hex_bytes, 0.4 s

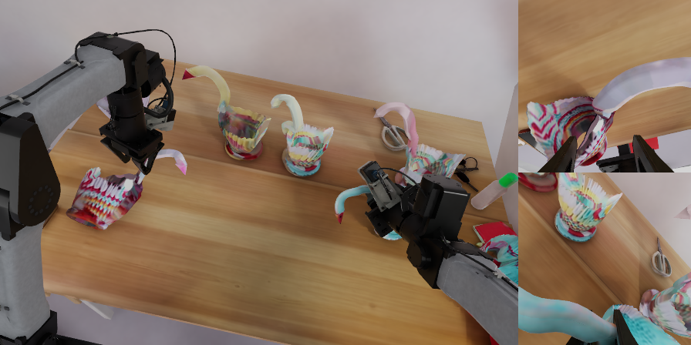R 306 584 367, -12 57 81, 77 -46 44, 21. L -197 587 410, -4 99 -15, 86 -4 -50, 53. Camera 715, 8 82 57, 99 -10 0

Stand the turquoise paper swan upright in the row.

8D983B80B798A4E76DCB58008008008008008006A4
